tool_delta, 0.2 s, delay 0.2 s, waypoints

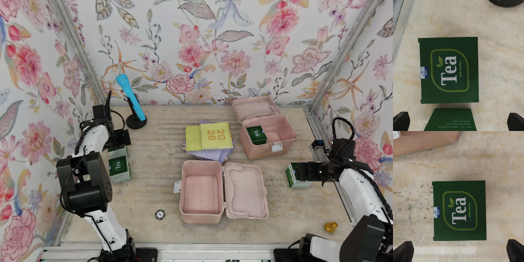R 442 760 410, -1 89 46, 100 0 0, 92. L -348 767 549, -12 91 39, 95 -1 31, 92. Camera 886, 0 78 63, 100 0 0

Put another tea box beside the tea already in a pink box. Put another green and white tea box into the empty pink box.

R499500500499500500501 L512494498503504497501
